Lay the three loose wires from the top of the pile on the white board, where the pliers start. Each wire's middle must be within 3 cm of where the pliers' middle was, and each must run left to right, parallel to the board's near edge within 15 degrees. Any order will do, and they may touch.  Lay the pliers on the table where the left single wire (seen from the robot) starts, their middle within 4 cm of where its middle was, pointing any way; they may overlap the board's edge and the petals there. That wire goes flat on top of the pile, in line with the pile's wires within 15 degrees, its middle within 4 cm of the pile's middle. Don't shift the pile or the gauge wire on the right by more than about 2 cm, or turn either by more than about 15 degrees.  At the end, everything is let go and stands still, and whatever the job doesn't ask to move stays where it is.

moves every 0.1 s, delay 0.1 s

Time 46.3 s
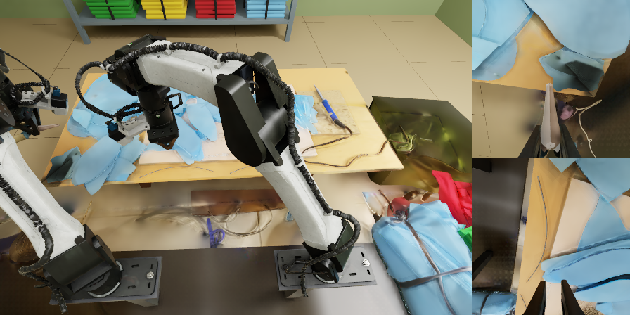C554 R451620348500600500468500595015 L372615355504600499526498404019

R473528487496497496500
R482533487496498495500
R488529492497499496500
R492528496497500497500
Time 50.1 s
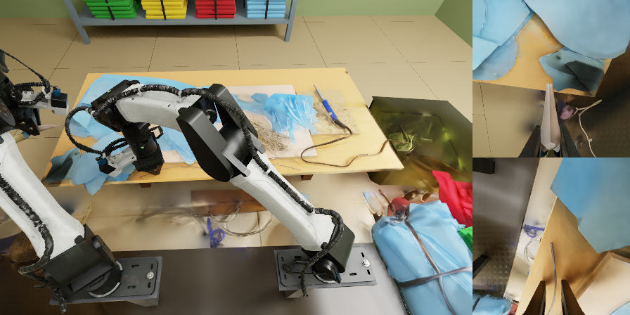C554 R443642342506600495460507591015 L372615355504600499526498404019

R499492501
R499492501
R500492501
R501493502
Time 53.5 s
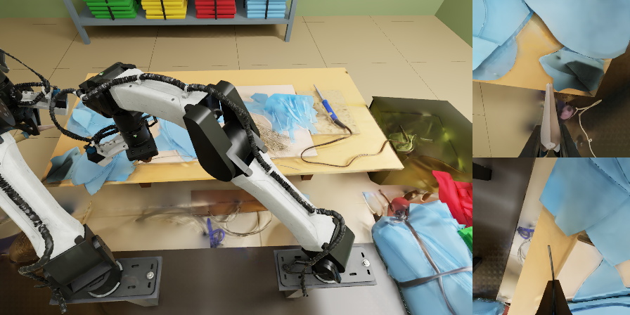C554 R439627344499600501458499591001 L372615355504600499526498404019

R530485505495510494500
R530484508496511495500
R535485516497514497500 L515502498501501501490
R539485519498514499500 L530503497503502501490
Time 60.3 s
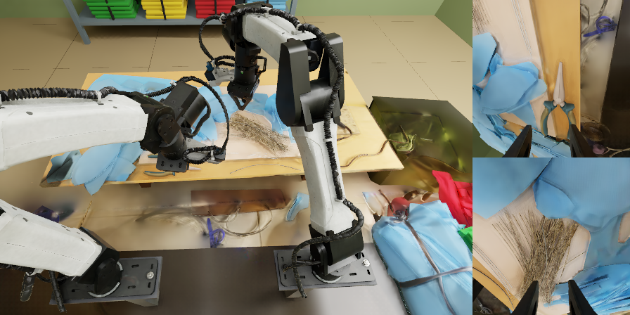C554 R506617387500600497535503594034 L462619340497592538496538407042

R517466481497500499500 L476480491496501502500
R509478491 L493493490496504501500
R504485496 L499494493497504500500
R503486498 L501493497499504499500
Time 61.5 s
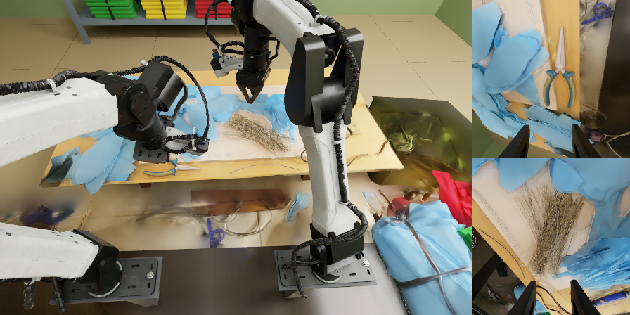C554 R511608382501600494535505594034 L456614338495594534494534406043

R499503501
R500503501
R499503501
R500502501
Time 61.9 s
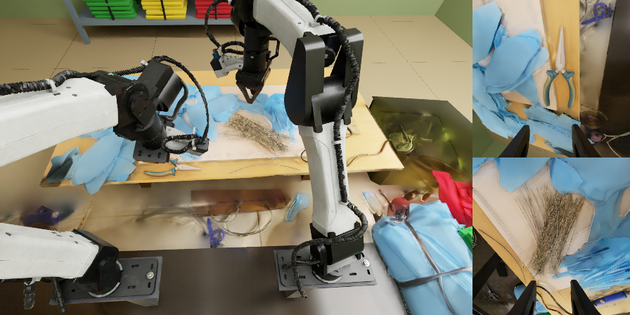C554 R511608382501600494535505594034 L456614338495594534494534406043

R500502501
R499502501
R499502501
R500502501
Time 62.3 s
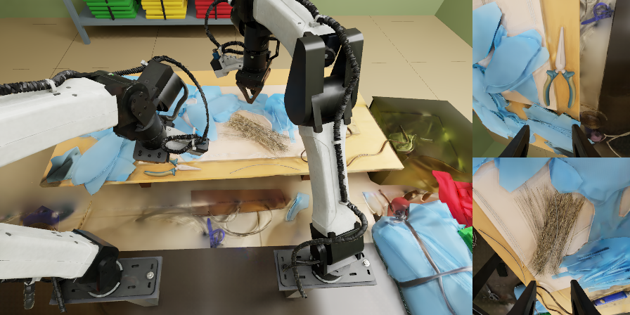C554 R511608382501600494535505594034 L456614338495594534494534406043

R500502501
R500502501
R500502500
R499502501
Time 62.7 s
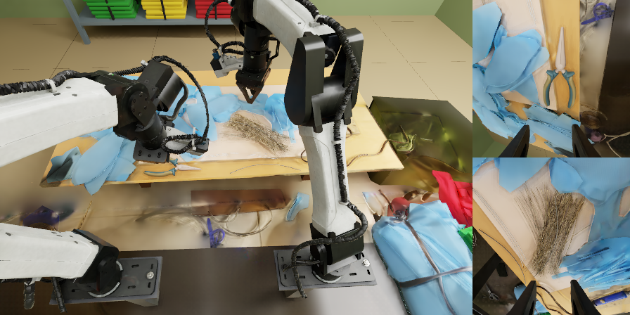C554 R511608382501600494535505594034 L456614338495594534494534406043

R500502500
R500502500
R500502500
R500502500
R500502500
done
